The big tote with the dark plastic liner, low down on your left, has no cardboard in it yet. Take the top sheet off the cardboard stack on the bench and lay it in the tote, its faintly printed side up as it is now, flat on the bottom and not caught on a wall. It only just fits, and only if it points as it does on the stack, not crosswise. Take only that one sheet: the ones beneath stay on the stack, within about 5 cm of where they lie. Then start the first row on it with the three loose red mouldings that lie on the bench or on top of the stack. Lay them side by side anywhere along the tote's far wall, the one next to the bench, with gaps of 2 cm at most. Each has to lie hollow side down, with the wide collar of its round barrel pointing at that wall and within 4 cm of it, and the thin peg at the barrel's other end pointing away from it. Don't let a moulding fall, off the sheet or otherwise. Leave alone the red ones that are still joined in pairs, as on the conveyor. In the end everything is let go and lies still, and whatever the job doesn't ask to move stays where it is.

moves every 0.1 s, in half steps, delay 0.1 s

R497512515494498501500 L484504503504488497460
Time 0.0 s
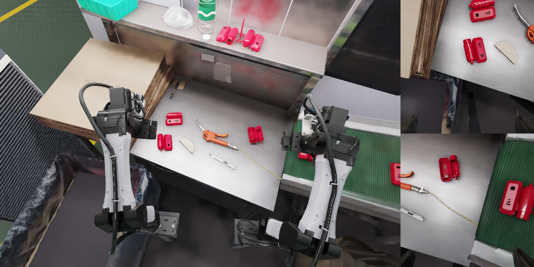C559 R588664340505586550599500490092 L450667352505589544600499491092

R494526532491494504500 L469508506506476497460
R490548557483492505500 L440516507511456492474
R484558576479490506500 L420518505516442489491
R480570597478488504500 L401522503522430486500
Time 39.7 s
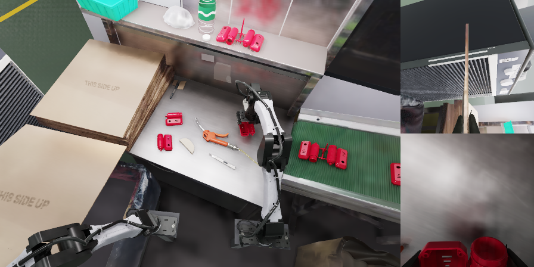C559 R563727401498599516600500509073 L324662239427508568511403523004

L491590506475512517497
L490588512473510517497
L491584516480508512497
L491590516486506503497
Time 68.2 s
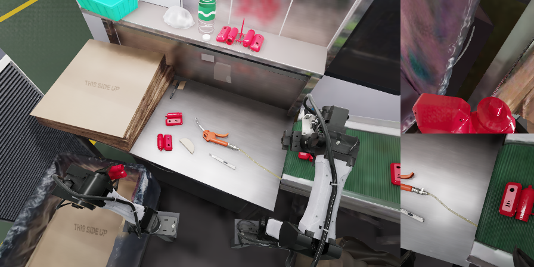C559 R588663340506586551600499490091 L397746340520554582465426557073

L388588489444438452490
L386590491443436456490
L394596498441432458490
L396598501440430465490
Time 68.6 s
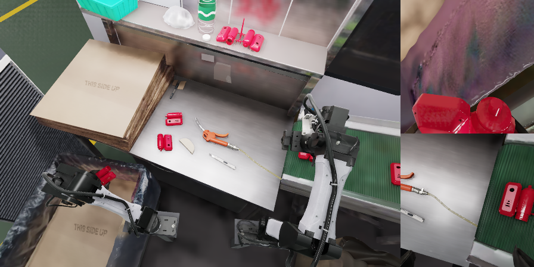C559 R588663340506586551600499490091 L379761340511573568434455559073

L409604511439428471490
L413608514439426477490
L424608517440426485490
L432606517442426493490
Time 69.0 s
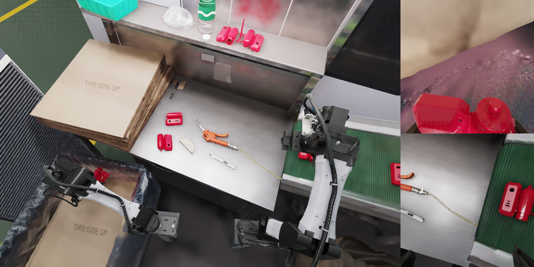C559 R588663340506586551600500490091 L366779344504589545413481545073

L447588512451436499490
L459572508458444504490
L469542500472460505490
L477518496485474505490
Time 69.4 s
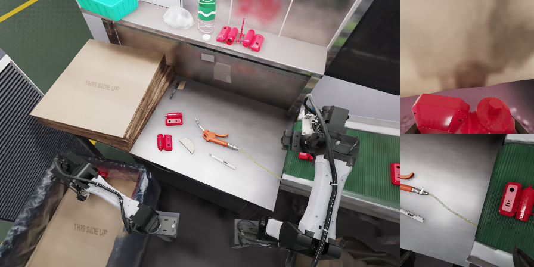C559 R588663340506586551599500490091 L361792347496597524404490525073

L483504495493484505490
L485502499497490505490
L490502500496494503490
L492502501
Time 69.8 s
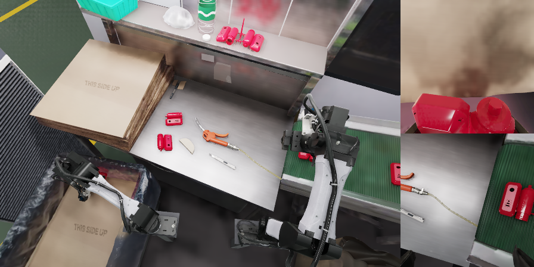C559 R588663340506586551599500490091 L360792346494598521402490519073

L493502503
L496502503
L502504502
hold
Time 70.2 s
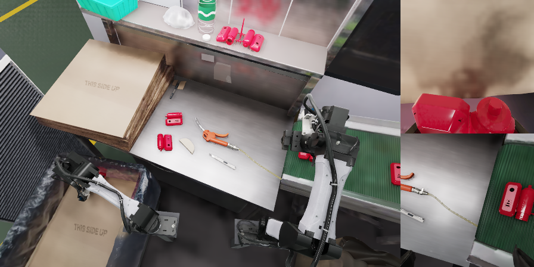C559 R588663340506586551599500490091 L359792346493598520402489518073

hold
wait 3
L500504498
L501508496
L501520496
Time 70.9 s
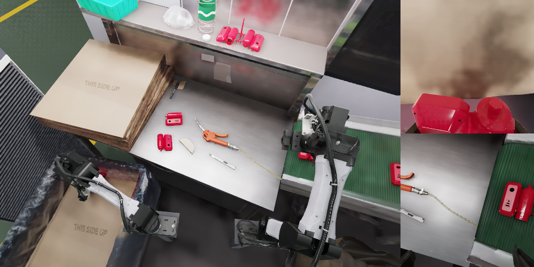C559 R588663340506586551599500490091 L359793346493598520402490518073

L499528496
L498532498
L498528498
L494522499
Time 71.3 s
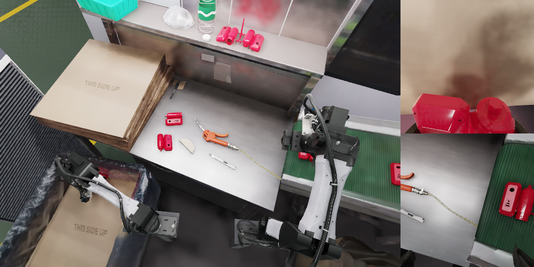C559 R588663340506586551599500490091 L360798345494598519402491518073

L492518500
L492516501
L492514501
L490512502
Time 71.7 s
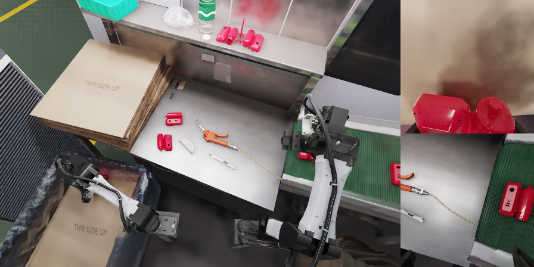C559 R588663340506586551599500490091 L360801345494598519402491518073

L488510502
L488508502
L490506502
L492504501
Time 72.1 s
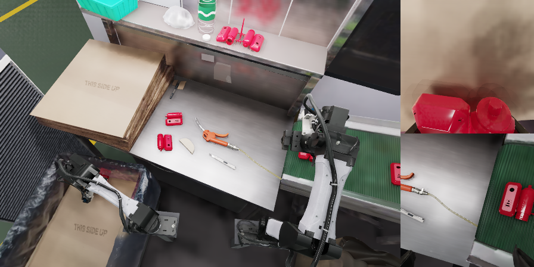C559 R588663340506586551599500490091 L359803346494598520402490518073

L494504501
L496504499
L498502498
hold
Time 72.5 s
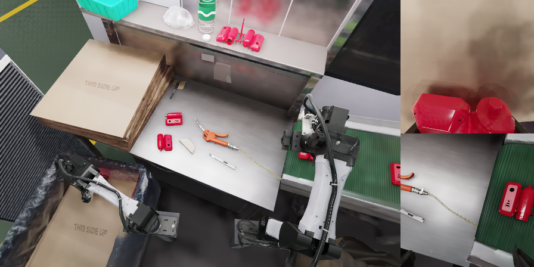C559 R588663340506586551599500490091 L358804346494598520402490518073

hold
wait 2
L496500499502500500520
L496500499502500500520
L496498503500500500513
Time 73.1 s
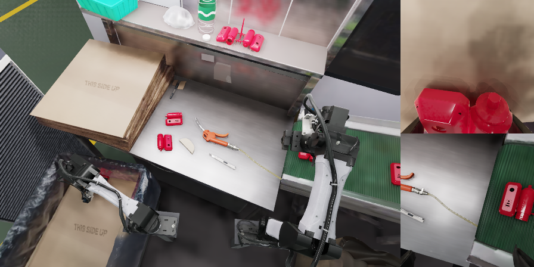C559 R588663340506586551599500490091 L358804346493598520402490518091

L498498502
L498496502
L500494500
L500494500
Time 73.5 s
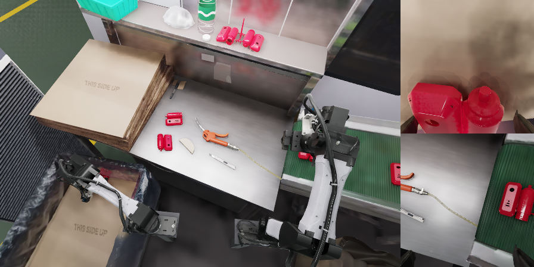C559 R588663340506586551599500490091 L357803347492598521402488518091

L500494500
L498492498
L498492498
L497492496
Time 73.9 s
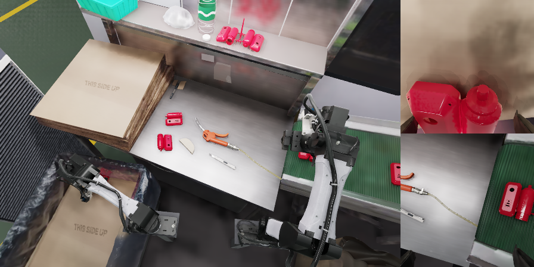C559 R588663340506586551599500490091 L357803347493598520402489518091

L495490497
L493486495
L491482494
L490476488
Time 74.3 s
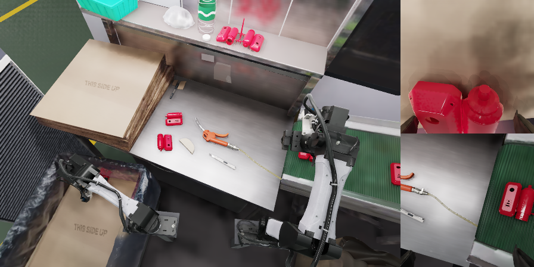C559 R588663340506586551599500490091 L357803347494598520402490518091

L487470484
L483462477
L485452472
L486442468
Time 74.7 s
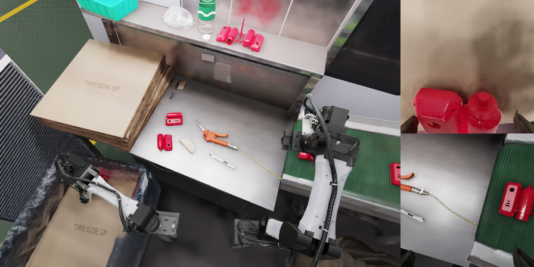C559 R588663340506586551599500490091 L357803344495598519402491518091

L482434469
L480432469505502505500
L483434467505502503500
L488448478
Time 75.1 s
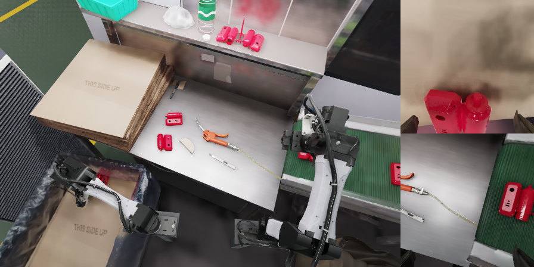C559 R588663340506586551599500490091 L355797338494598519402490518091

L492458489
L496464499
L498466502
L496466503
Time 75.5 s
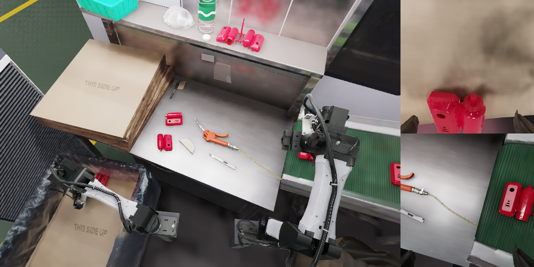C559 R588663340506586551599500490091 L354796336493598518402490518091

L496466503
L493470503
L494480501
L500494498
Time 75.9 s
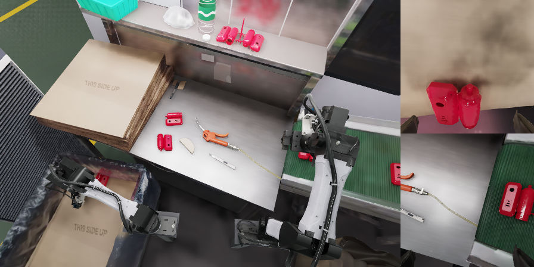C559 R588663340506586551599500490091 L353792337492598520402488519091

L506502497
L506504497
hold
hold
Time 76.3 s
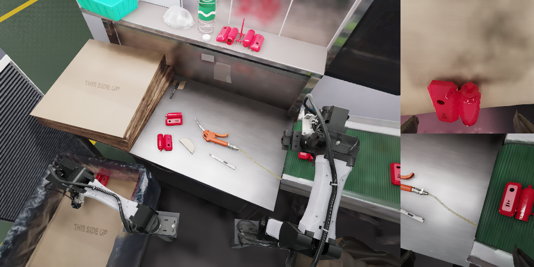C559 R588663340506586551599500490091 L354792337493598520402489519091

hold
L518486499494504501500
L538472495490506502500
L566444494483514505500
L580422495475520509500
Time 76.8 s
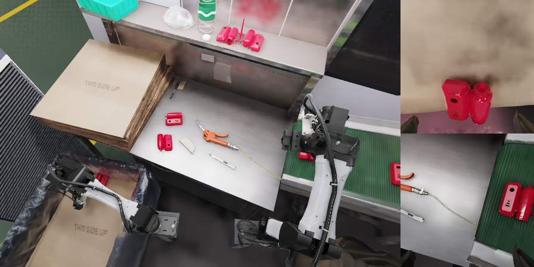C559 R588663340506586551599500490091 L361789334497598517402493520091

L597406496470528516500
L604400492467532520500
L611402483468538524500
L610402481469544528500
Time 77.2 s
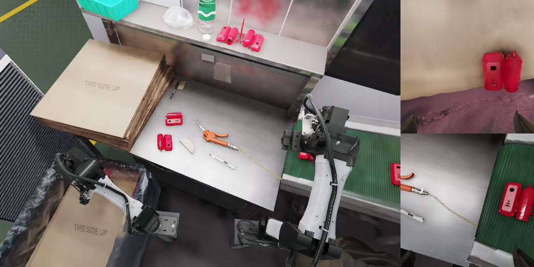C559 R588663340506586551599500490091 L381771334492599507408490538091

L613404483472552534500
L612404487477560537500
L604410492481566540500
L597414496487570541500
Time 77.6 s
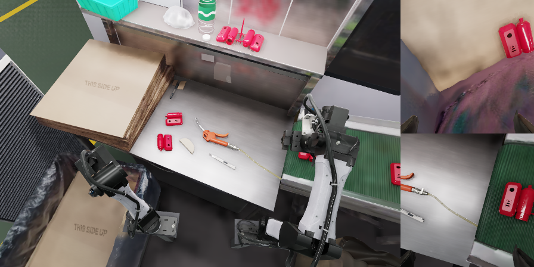C559 R588663340506586551599500490091 L403754333477597504428481566091

L586424502492574542500
L579432509496574542500
L572440515495576540500
L567446522497576537500
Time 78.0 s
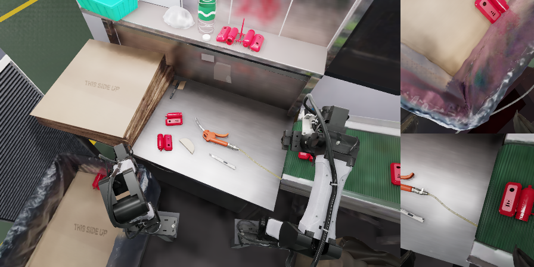C559 R588663340506586551599500490091 L421741336464591520467468589091

L562448529499576537500
L564452535499576537500
L562454539497578537500
L563456543495578540500
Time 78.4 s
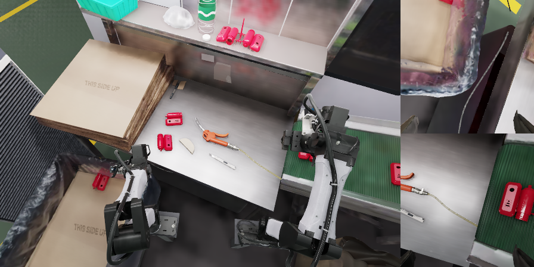C559 R588663340506586551599500490091 L434731342463583541512460591091

L564456549495578540500
L564454557496578542500
L562448572496580542500
L563440586498580541500
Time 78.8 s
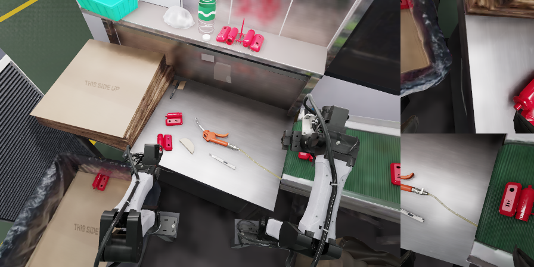C559 R588663340506586551599500490091 L445726349471579554555467577091

L561450596493582540500
L563464596487584539500
L558484593482586536500
L556496591480586534500
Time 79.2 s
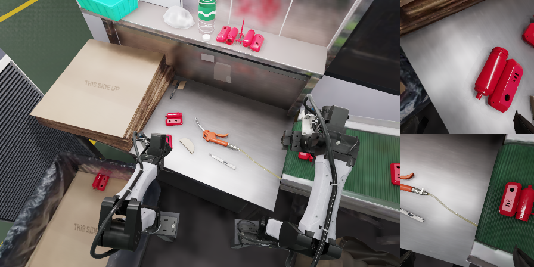C559 R588663340506586551599500490091 L453721362481578559585483549091

L545508577481576528500
L537514564484566523500
L525508544490544514500
L514500532498526509500
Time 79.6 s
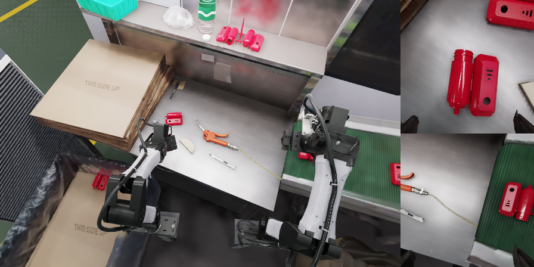C559 R588663340506586551599500490091 L459724369491583555598498519091

L509494525501514504500
L506494523502506502500
L504494524
L503494524
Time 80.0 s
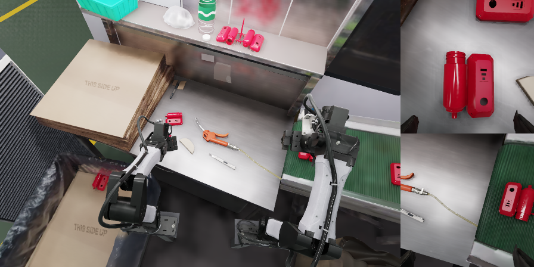C559 R588663340506586551599500490091 L459724370493583555599500514091

L501496518
L500496512
L501498506
hold
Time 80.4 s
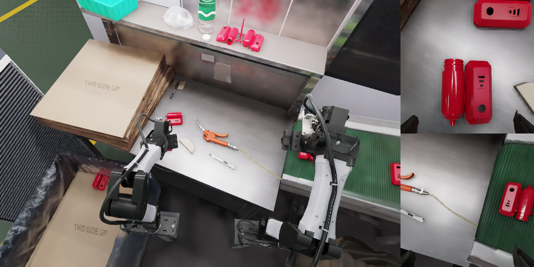C559 R588663340506586551599500490091 L460723372493583556599500513091

hold
hold
L500512502
L500522502
L499536496
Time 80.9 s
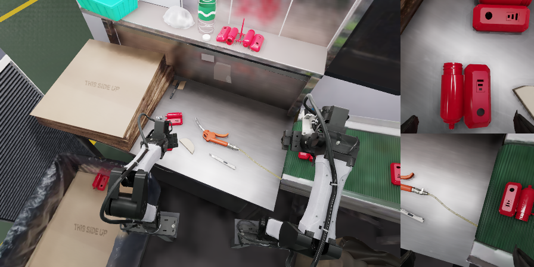C559 R588663340506586551599500490091 L460723374493581558599499513091

L498548488
L496560480492498501500
L496566478490498502500
L496562478488498502500
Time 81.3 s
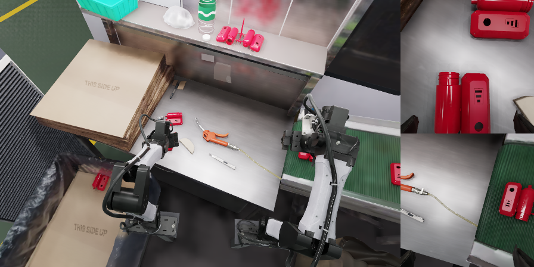C559 R588663340506586551599500490091 L460728377493580560599498513091

L496556478490500502500
L496550478490500502500
L496548476490500500500
L496546476490500502500
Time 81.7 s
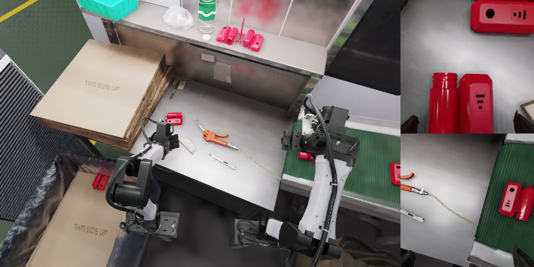C559 R588663340506586551599500490091 L460732378493580559599499513091

L494544477492500501500
L494542477490500502500
L494540477490500502500
L496534478490500502500
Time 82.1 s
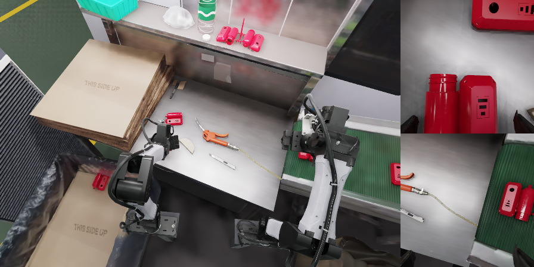C559 R588663340506586551599500490091 L460735378493581559599499513091

L496532478492500501500
L496528476492500501500
L495526474492500501500
L495524474492500501495
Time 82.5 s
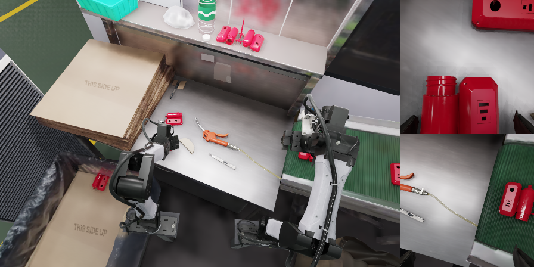C559 R588663340506586551599500490091 L460736379493580559599499513091

L495524474492500501495
L495524474492500501500
L495524474492500501500
L496520478492500501500
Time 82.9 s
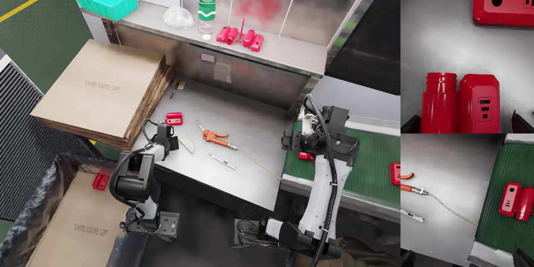C559 R588663340506586551599500490091 L460738377493582557599499514087

L498510488
L499506494498500500473
L499506494498500500473
L501506494498500498488
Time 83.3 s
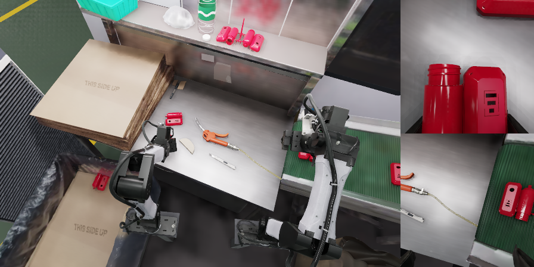C559 R588663340506586551599500490091 L459739376492582557599500514071

L501504494498500498490
L503504493498500498490
L503504493498500498490
L502490491
L502474489
L504456489
L503440495
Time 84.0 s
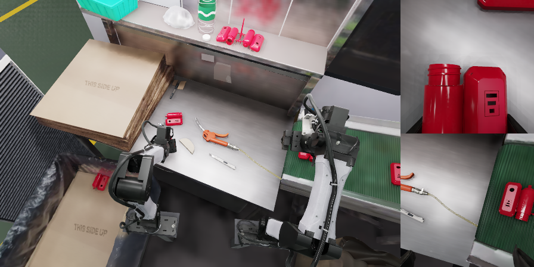C559 R588663340506586551599500490091 L459738372492585553599501513071

L505426507510500500490
L508414519514500499490
L508420531518500499490
L506430540520498498490
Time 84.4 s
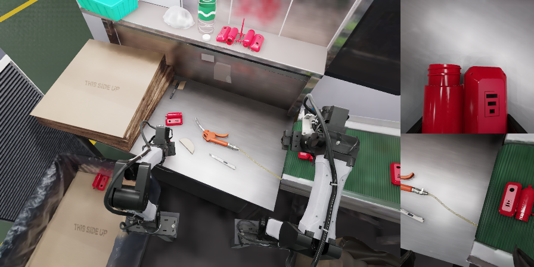C559 R588663340506586551599500490091 L459734368492587549599501513071

L505442538520498498490
L505448536518498499490
L505448536518498499490
L507448535518498499490
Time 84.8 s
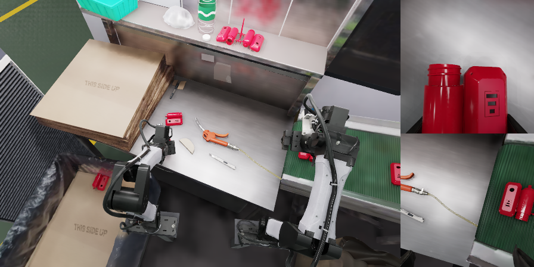C559 R588663340506586551599500490091 L459733369492586550599501513071

L506456529514498499490
L503472518510500500490
L501490508
hold
